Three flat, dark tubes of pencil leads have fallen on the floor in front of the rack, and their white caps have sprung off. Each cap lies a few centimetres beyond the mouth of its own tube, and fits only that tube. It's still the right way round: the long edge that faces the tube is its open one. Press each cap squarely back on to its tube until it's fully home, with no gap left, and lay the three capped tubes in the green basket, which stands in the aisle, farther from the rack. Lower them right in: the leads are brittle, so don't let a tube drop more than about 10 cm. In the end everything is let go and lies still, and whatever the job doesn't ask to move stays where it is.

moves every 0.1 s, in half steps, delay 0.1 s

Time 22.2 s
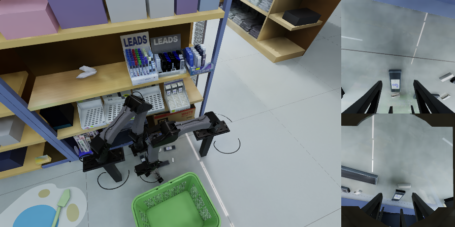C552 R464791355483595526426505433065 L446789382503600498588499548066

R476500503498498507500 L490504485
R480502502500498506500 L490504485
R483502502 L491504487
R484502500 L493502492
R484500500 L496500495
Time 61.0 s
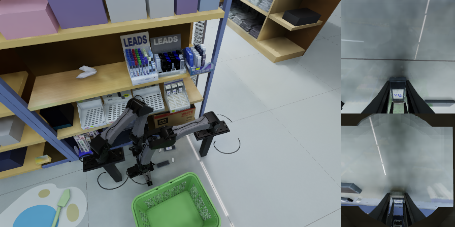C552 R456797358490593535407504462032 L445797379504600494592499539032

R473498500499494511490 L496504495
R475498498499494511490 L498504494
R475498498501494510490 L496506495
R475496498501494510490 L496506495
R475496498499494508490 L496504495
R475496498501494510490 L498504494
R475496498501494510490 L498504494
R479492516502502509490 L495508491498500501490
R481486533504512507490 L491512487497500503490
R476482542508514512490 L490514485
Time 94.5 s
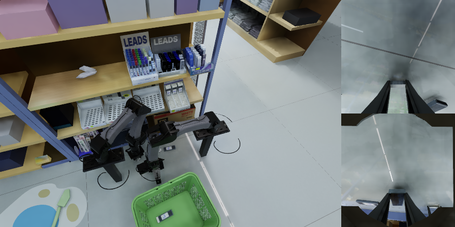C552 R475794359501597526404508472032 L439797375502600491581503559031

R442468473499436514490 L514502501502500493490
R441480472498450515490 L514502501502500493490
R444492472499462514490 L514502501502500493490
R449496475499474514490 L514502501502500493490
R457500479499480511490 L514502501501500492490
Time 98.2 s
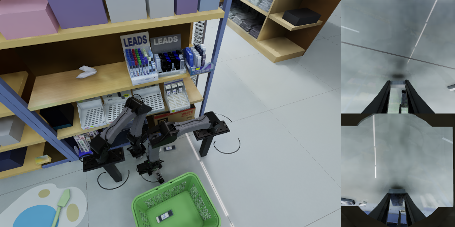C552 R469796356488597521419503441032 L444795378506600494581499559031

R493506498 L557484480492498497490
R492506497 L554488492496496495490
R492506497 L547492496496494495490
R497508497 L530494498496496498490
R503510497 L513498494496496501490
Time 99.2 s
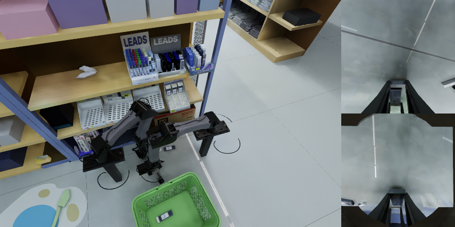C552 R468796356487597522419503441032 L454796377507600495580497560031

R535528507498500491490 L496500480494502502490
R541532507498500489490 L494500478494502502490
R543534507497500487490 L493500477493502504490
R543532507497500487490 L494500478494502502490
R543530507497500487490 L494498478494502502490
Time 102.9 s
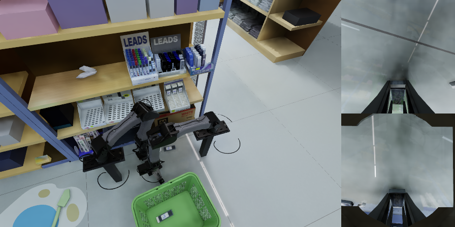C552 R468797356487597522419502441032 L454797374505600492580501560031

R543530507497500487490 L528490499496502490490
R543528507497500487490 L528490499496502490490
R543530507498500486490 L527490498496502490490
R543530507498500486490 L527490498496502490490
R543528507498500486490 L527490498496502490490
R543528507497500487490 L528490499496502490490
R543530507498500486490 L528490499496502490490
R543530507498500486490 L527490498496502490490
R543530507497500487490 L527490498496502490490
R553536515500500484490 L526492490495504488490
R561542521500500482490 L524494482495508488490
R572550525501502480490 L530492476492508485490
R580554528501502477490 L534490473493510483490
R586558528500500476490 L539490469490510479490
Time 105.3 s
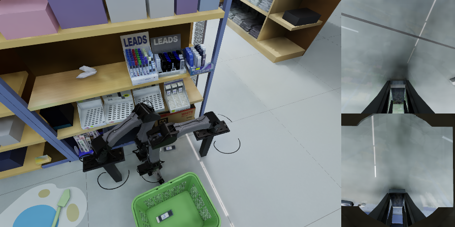C552 R468797356487597522419502441032 L455797373506600495581499559031

R581556538504502478490 L547488454470504484490
R581556538504502478490 L544488451471508483490
R584556538504502478490 L544486451473512478490
R584556538504502478490 L544486451475512477490
R584556538504502478490 L546488452475510477490
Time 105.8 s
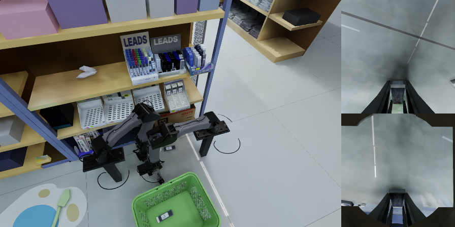C552 R468797356487597522419502441032 L455797373504600494580500560031

R581556538504502478490 L549488452475510477490
R581556538504502478490 L550488454475510477490
R581556538504500478490 L547488454475510477490
R584556538504502478490 L547488454475510477490
R584556538504502478490 L547488454475510477490
R582556539504502478490 L547488454475510477490
R540528518504500489490 L523494480487504488534
R500500500500500500490 L495500507500500500534
L506474522503500497529
R504502502 L510448547512500495500
R505502503 L480426541510500496500
R505502503 L455414540510500496500
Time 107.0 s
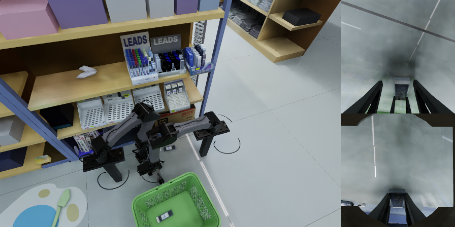C552 R468797356487597522419502441032 L453794371504599490580503560064

R492464497498500501490 L424440519509500498500
R479426492497500505490 L405470501507502499500
R490384495497502503490 L418488503512504495500
R488348492495506504490 L437496513515506492500
R492324491497512503490 L457500521519510491500
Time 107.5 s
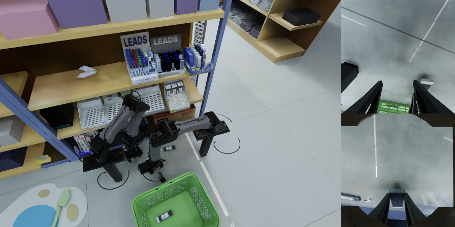C552 R471790357488597523419504441032 L435785367502599485576508565064

R507322496498516501490 L470500529519510491500
R524322503502520496490 L482498531519510494500
R536322508502522493490 L487496530517508495500
R543320497503524492490 L492496528516508497500
R549318486503524492490 L494496527514506498500
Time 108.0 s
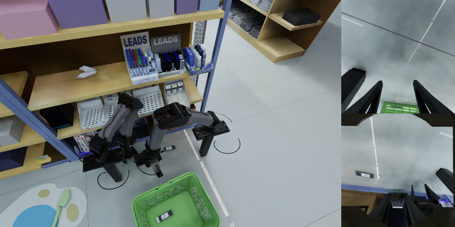C552 R469757356486597521414499449032 L429786367505599488577504564064

R565342465503534492490 L495496525513506499500
R577368451505546490490 L497496524513504499500
R577404436503564492490 L496496522513504499500
R571424430502578493490 L496496522513504499500
R572442421502588496490 L496496522511502501500
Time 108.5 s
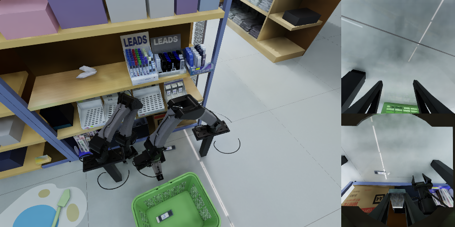C552 R477734344492597524405500469032 L429786367506599489578503563064

R577458412503594495490 L496496522511502501500
R586478404503596492490 L496496522511502501500
R596494403505598488490 L496496522511502501500
R598494406507600486490 L496496522511502501500
R593490403506602489490 L496496522511502501500
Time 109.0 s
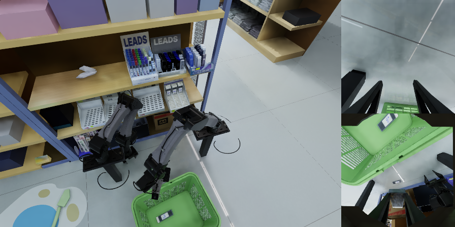C552 R488729322502597522402498518032 L429786367506599489578502563064

R587488402506600489490 L496496520511502501500
R587490405506600489490 L497496518508502501500
R579500423508598488490 L499496514506502500500
R572512437509598489490 L501498513
R560558453509580489490 L501498513
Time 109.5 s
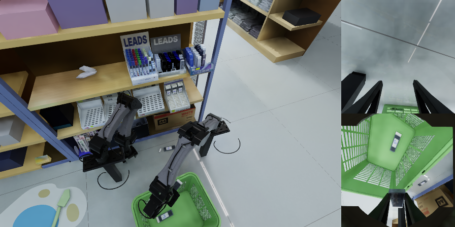C552 R500730299514598515426500567032 L429786368506599491578501562064

R551602458508564491490 L502498511
R536642471506548492490 L502498511
R517662474500540497490 L502498511
R502662475494528502490 L502498511
R491656471491518505490 L502498511
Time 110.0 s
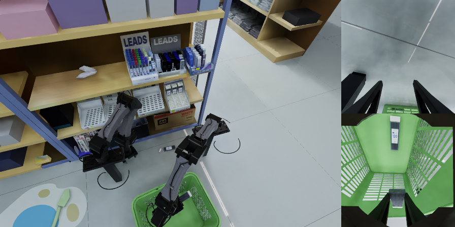C552 R509755297524595518451496587032 L429786368506599491578501562064

R487644467488510505490 L502498511
R487634467488506505490 L502498511
R490612474490504504490 L504498510
R492594478491504502490 L504498510
R494568481493504501490 L504498510
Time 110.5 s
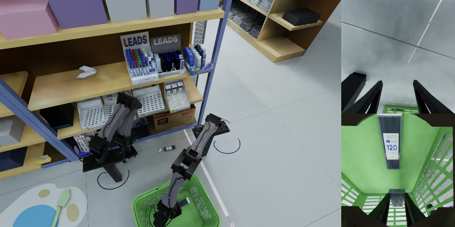C552 R509785296523596515455497589032 L428786368505600492578501562064

R495550483493504501490 L504498510
R498530486 L504498510
R498520486 L504498510
R498508486 L504498510
R498502489 L504498510
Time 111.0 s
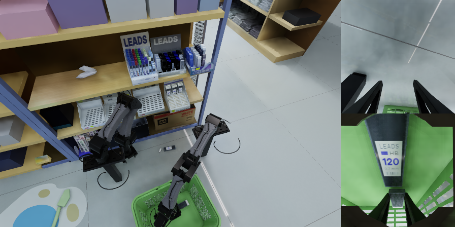C552 R508795295522597513456498590032 L428786368505600492578501562064

R501500492 L505498509
R501500492 L504498507
R502500493 L504500505
R503500495 L501500502
R503500495
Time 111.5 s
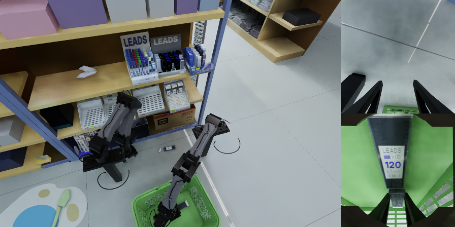C552 R508795294522597513456498590032 L429785369506600493578500562064

R503500495
R503500495
R503500495
R503500495
R503500497
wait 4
R503500500502500499534
R502500499502500499534
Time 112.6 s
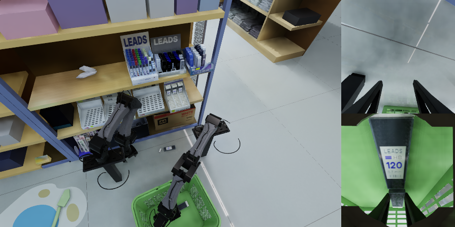C552 R508795294522597512457499590034 L429785370506600493578500562064

R503498500502500499529
R505498506
R508498509
R508498509
R508498509
R508498509
R508498509
R500460497500500500500
R492422485497500503500
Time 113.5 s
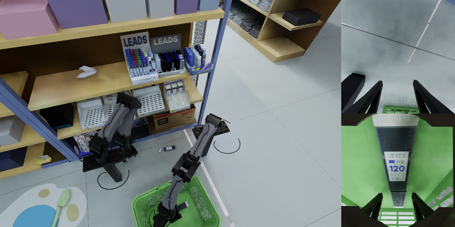C552 R507795293522597511457500590064 L429785370506600493578500562064

R492382485497500503500
R478342463490500506500
R474316459488500508500
R482316470491500505500
R490318485 L493500501500492500500
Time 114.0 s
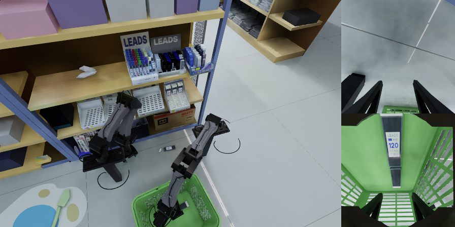C552 R509777295524596513457499590064 L429785370506600493578500562064

R496320498 L484500500500484500500
R498316507500504500500 L477500501500476500500
R498310515500506500500 L472500495500472500500
R493330556500514500500 L471500488498474501500
R489354594502520499500 L474500483496478501500
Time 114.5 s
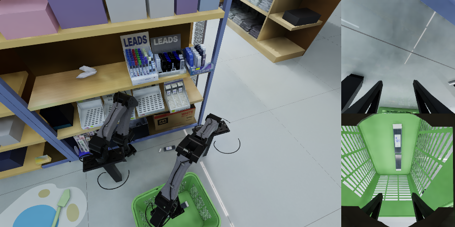C552 R508747294523597511458500591064 L426785372507600496572498569064

R482404638502528499500 L480502480494484502500
R469442652500532500500 L483504478494488502500
R464470651495530504500 L487504476494492502500
R457480633489526509500 L489504475494494502500
R452482624483522514500 L488504474493494504500
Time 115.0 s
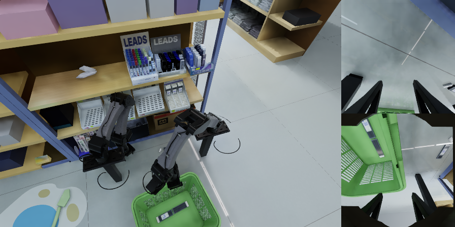C552 R509733325533593514477494597064 L425785373508600498567496574064

R446482624483520517500 L488504471491494502500
R442492628485520519500 L488504471491494502500
R440506629487518519500 L488504471491494502500
R436530628492516518500 L488504471491496502500
R429548626495514518500 L489504470491496502500
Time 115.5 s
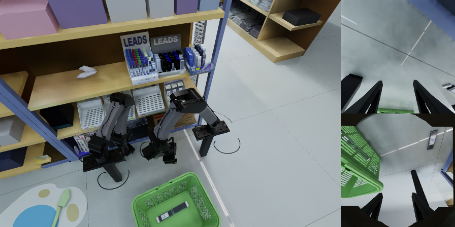C552 R505733353537593502500498600064 L424785373508600498567496575064

R423574615495512518500 L491504471491496502500
R426600610499512514500 L492504473493496501500
R432624599501510510500 L492504475493496501500
R419628587502510514500 L493504474493498501500
R401626581502510520500 L492506475493498501500
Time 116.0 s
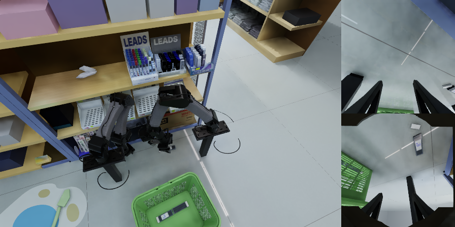C552 R498750375538592494519499598064 L424785373508600498566497575064

R398626581503512521500 L492506475493498501500
R410620576503512519500 L492506475493498501500
R426614570505510514500 L493504477493498501500
R444600552505502512500 L495504476493498501500
R456588538505496512500 L496504480
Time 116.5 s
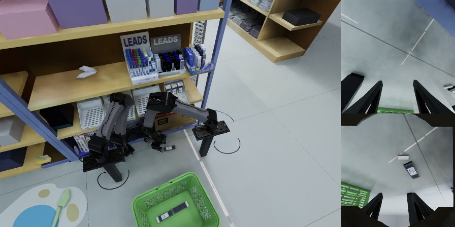C552 R485776388534593488532501595064 L424785372507600497566497575064

R468568528505494512500 L497502481
R473554524504494510500 L497502481
R473538524504494510500 L495502483
R473528524505494512500 L495502483
R476516521505494509500 L495502483
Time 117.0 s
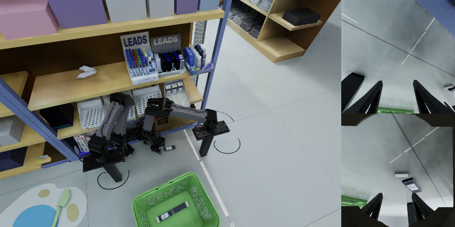C552 R483788390533594488532501595064 L423785372507600497566498575064

R479510521505494509500 L497502484
R480508520505494509500 L497502481
R485506519505494506500 L497502484
R485506519505496506500 L498502486
R486506520505496506500 L498502486
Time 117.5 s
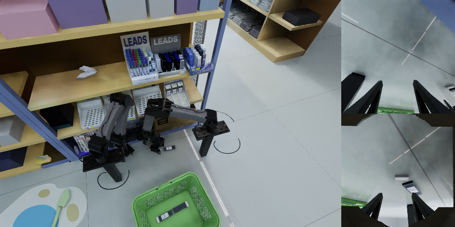C552 R481789390532594488532501595064 L423785371507600496566498576064

R487504519505496506500 L498502486
R489504518505496506500 L498502489
R489504518505496506500 L498500489
R489504518505496506500 L498500489
R490504519505496506500 L499500490
R489504518505496506500 L499500490
R490504516505496506500 L499500490
R492504515502496506500 L499500490
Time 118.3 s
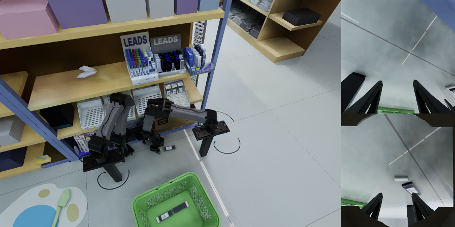C552 R481789390531594489531501595064 L423785371507600496566498576064

R491504514502496506500 L499500490
R493504514502496506500 L499500490
R492502512504496505500 L499500490
R495504512503496503500 L499502493
R495502512 L499502493
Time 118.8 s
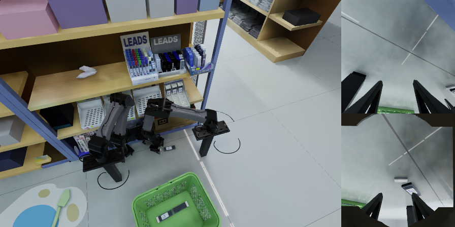C552 R481789391531595489531501595064 L423785371507600495565499576064

R495502512 L500500494
R495502512 L502500496
R495502512
R495502512
R495502510
R495502507
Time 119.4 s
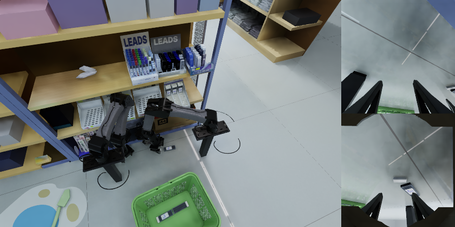C552 R481789391531595490530500595064 L423785370507600495565499576064

R494502502
R494502502
R494502502
R488510505
R485520508
R484526509
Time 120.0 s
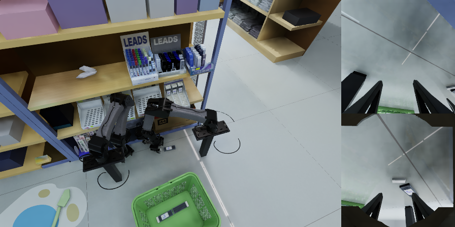C552 R480790392530595491530500596064 L423785370507600495565499576064

R491524508
R497520505
R498514504
R500514503
R501514502
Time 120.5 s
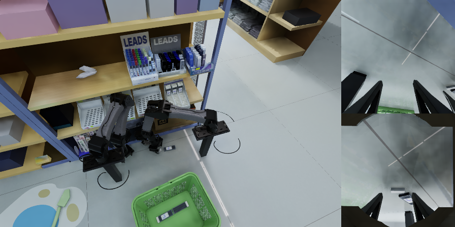C552 R478795393529595491530500596064 L423785370507600495565499576064

R503512500
R503508500
R501506502
hold
hold
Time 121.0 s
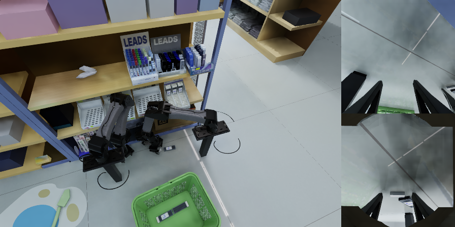C552 R478797393529595491530500596064 L423785370507600495565499576064

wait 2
R504502499
R509502498
R509502498
R507502499
R509502498
R509502498
R509502498
R507502499
R507502499
R507502499
R509502498
R507502499
R507502499
R507502499
R507502499
R507500499
R507500499
R504500499
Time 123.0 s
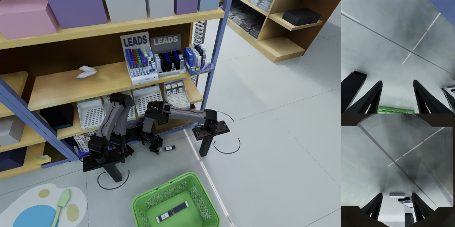C552 R478797394530595491529500596064 L423785370507600495565500576064

hold
hold
R500500500500500500460
R500500500500500500460
R500500500500500500460
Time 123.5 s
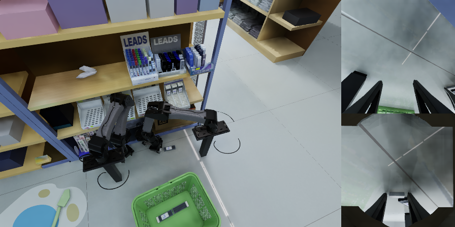C552 R479797393530595491529500596039 L423785370507600495565500576064

R500500500500500500469
R500500500500500500470
R500500500500500500470
R489466496501500504490
R478432493501500507490
R486426478501486507490
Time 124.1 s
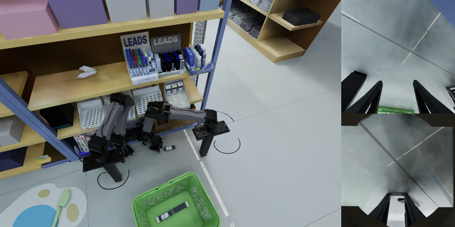C552 R481797393532594491529500596031 L423785370507600495565500576064

R474424467501472510490
R470444460499452511490
R482466458499434508490
R486480459498426507490
R483480462499422508490
